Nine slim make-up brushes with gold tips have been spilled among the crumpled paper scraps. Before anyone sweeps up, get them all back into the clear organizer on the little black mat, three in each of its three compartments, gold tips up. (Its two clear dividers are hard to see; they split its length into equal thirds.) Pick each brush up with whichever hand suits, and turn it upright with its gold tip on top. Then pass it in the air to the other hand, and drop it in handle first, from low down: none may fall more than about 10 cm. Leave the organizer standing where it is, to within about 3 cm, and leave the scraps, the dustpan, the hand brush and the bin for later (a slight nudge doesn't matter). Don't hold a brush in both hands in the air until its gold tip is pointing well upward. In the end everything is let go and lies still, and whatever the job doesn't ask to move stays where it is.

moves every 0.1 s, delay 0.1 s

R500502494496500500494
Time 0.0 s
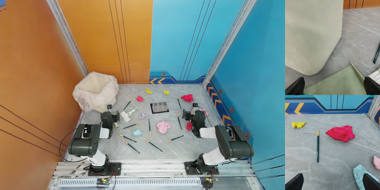C550 R596699379509540591600496492092 L439701376484542589599508514093

R499503489491500500494
R496489493481498500477
R493472500472497500480
R488468522464495501470
R485483531456494501480
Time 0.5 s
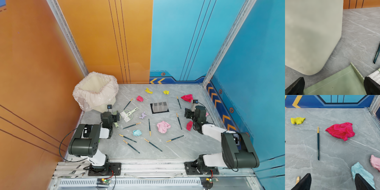C550 R596691382508552585600495493063 L439701376484542589599508514093

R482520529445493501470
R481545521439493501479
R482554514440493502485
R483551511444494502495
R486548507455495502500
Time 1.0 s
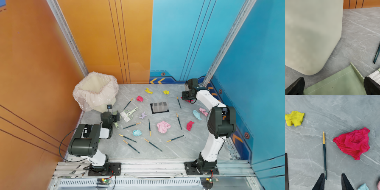C550 R591692406503588548600496501026 L439701376484542589599508514093

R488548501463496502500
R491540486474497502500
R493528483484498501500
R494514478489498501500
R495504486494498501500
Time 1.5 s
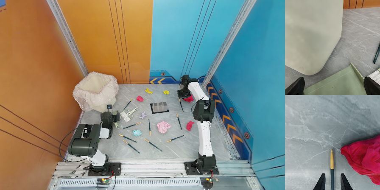C550 R589707413501598520600498504025 L439701376484542589599508514093

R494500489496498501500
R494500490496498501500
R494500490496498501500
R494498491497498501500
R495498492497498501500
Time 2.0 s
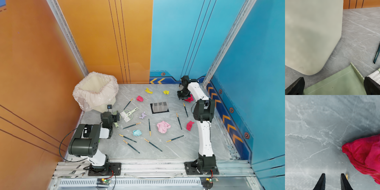C550 R588709412501599517600498504025 L439701376484542589599508514093

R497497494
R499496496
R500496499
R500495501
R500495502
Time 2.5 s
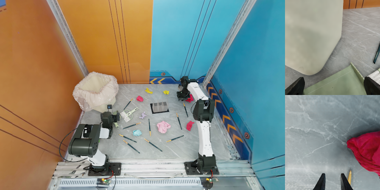C550 R587709409500599513600499506025 L439701376484542589599508514093

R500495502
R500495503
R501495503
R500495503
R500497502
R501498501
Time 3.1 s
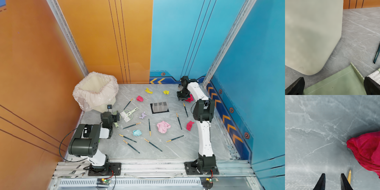C550 R587709409500599514600499506025 L439701376484542589599508514093

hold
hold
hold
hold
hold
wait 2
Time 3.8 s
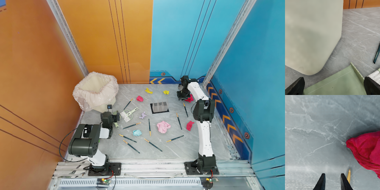C550 R587708410500599514600499506025 L439701376484542589599508514093

hold
R502500495
R504499491499500499500
R509496476496501499500
R514494466494501499500
R518496454491502499500
R522498450490502499500
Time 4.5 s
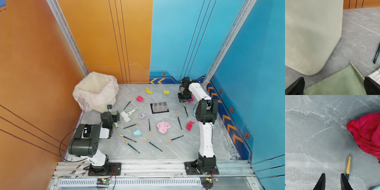C550 R589706401500600509600499506025 L439701376484542589599508514093

R522503454490503499500
R519508459491502499500
R513510471493502500500
R509510478495501500500
R505508489497501500500
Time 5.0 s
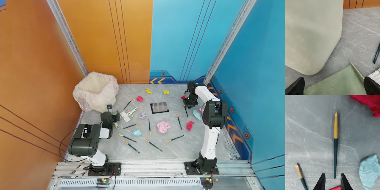C550 R595705385500600500600500503025 L439701376484542589599508514093

R503506493
R502505496
R502505496
R502506495
R502506495497500500500
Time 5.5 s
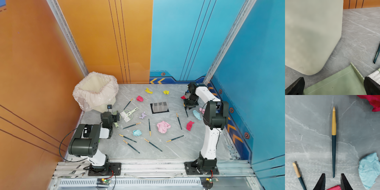C550 R596705383500600500600500503025 L439701376484542589599508514093

R502505495
R502504497
R501504498
R500504498
R500503498
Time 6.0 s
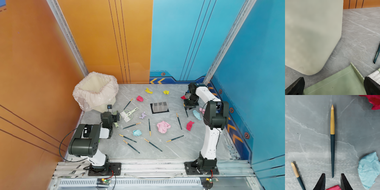C550 R596706383500600499600500503025 L439701376484542589599508514093

R500503498
R500503499
R500503499
R500503499
R500503499
R500503499
R500503499
R500503499
R500503499
R500502499
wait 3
R500506502
R500513505501499499500
R500519505
R500523505
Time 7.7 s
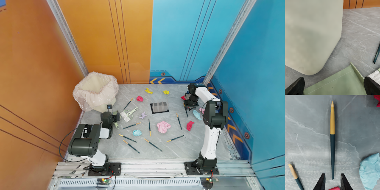C550 R596708382500600497600500503025 L439701376484542589599508514093

R501520505
R501515506503499500500
R500511507503499500500
R500509508503500499500
R500509506
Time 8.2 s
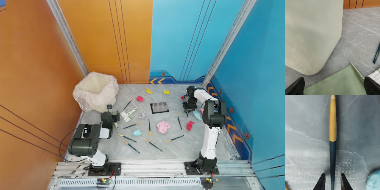C550 R596715382500600496600500504025 L439701376484542589599508514093

R500509504
R501508502 L502503491497501500500
R501508502 L504505483494502500500
R500508502 L512500465489506501500
R500508502 L519493452487510501500
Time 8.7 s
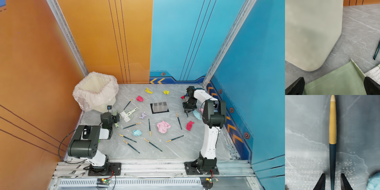C550 R596716382500600496600500504025 L439702373484545588599509513093

R500508502 L532482447485516502491
R501508502 L540482447483521503491
R501507501501500500476 L547484453479525504484
R501506501500500500476 L549480460479527505488
R498498499500500501491 L552474469480528505483
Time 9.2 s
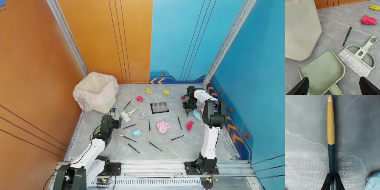C550 R597716382501600497600499504007 L453688358503552586599510490076

R497490498 L554472472481528506488
R490469496506499503500 L554472475481528506483
R482448496512498504500 L554471478482528506488
R467428492525495509496 L553471481482527506483
R454413495538492513496 L554469483483527507488
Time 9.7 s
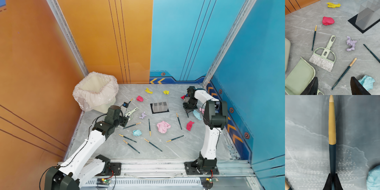C550 R595712380499600499600501504005 L476672352529566569588509454049

R443416492546488517496 L555468485484526507486
R439423497551486520496 L555467486485525506492
R436433499552484522496 L553467488486523506500
R433435501553481524496 L552467489486522506500
R431433503555478525496 L547471491488518505500
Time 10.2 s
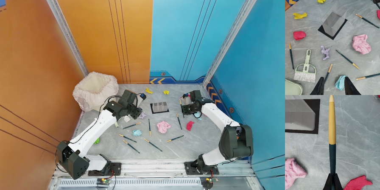C550 R576690367478588541596513524005 L501656353544577546569504428033

R429428503556476527496 L541475491490516505500
R427426501556474527496 L527484491493511504500
R426422498556472528496 L518488493495508503500
R425423495554471528496 L506495492496505502500
R425423491553470528496 L501498493497504502500
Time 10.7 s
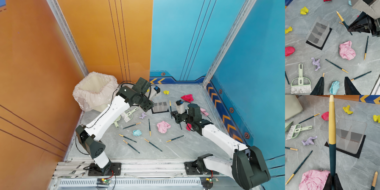C550 R551682361442551564579516559005 L517646354548581534558500418033

R431430491545473526496 L499500492498503501500
R437438490539476523496 L500499494498503501500
R453446492530482519496 L500498495
R467451494523487515496 L501498495
R483454497518493512496 L501498496
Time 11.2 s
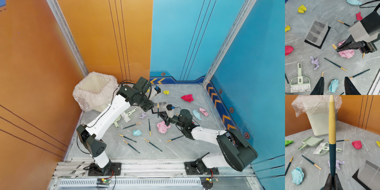C550 R528677357417518553555507583005 L516646353547582532557500418033

R490458498514496510496 L501500498
R493462500512497509496
R494465500511498508496
R494467500510498508496
R494468500510498507496
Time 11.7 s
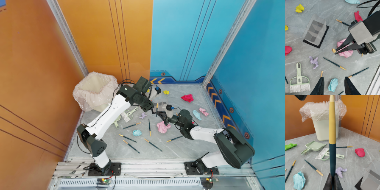C550 R526674357415512551551504586005 L517646352547583530555499417033

R495471500509499506496
R497476501507499505496
R499483500505500504496
R500490500503500502496
R501494500
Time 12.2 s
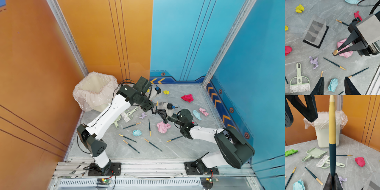C550 R524667357413503550550501587005 L517646352548583530555499417033

R501497500
hold
hold
R500502500
R500503501
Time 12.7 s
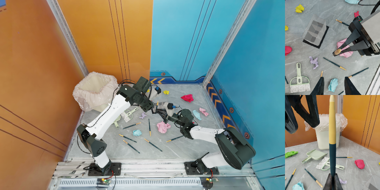C550 R524665357413502550550500587005 L517646352548583530555499417033

R500503501
R500503501
R500503501
R500503500
R500503500
R500503500
R500503500
R500502500
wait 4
L506502503
L512505506501499499500
L521509510
L525513514
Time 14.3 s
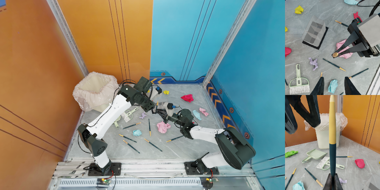C550 R524666357413502550550500587005 L519647353548582530554499416033

L524512515
L520509515
L513504512
L508501510502498501500
L504500507
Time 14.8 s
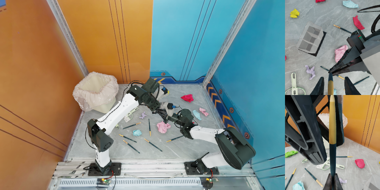C550 R524666357413502550550500587005 L527651356549582529554498416033

L501501506
L498503503
L497503503
L497503502500498502467
L497503502500498502467
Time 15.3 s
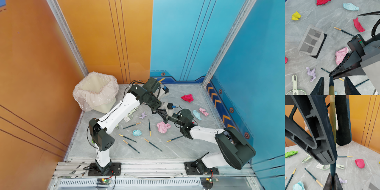C550 R524666357413502550550500587005 L529650357549582531554499416023

L498503502499498501488
L500503499499500501495
L500503499499500501495
L500503499499500500495
R501500500500500500520 L500502499
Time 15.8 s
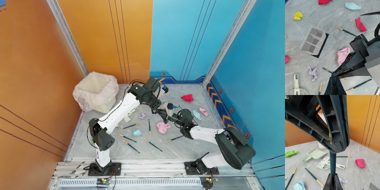C550 R524666357413503549549501587005 L528651358548582532555500416006

R502500499500500500520 L500502499
R509506497497502499515 L499501504499499499495
R517512494494504497500 L498500508500499498495
R537522490482511492500 L501498525500497494495
R554529488472518487500 L505495540501495490495
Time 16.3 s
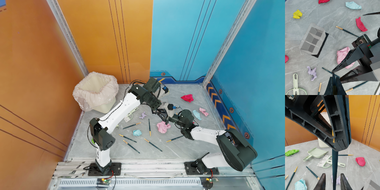C550 R526667355414505550550502586024 L528652358547582531556499417006

R565530489462525483500 L510492557502492486495
R567538489454528480500 L514490563504490483495
R564546493447529478500 L518489562505491481495
R563548494444529477500 L518488560505491481495
R561551492443528476500 L517491555505493484495
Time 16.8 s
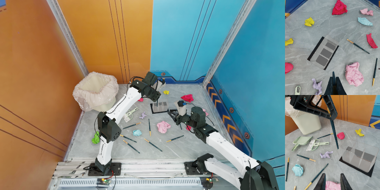C550 R548667355436539566575517563024 L531655379553576537566491425006

R560553488444527475500 L516494550505495486495
R556555486445525474500 L511501535504498491495
R554554485446523474500 L508506523504500494495
R548557487449520473500 L504504512503501496495
R544558487451517473500 L503501507503501496495
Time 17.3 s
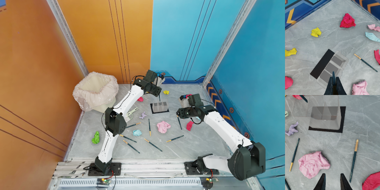C550 R567682359473587541595518525024 L535659393557571542570486430006

R534558487459512477500 L501500505502501497495
R526554487466508481500 L500498504502501497495
R518540485478505488500 L500493504503501497495
R512527486486504493500 L500493504503501497495
R508513488492503496500 L499494503503501497495
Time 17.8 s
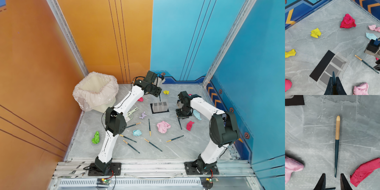C550 R575703359498600504599501511024 L536661394557571542570486430006

R507508488494503498500 L499494503502501498495
R506508487493503498500 L498493502502501498495
R506508487493503498500 L499488502503501498495
R506508487493502498500 L500488501503501498495
R506508487493502498500 L500490500503501499495
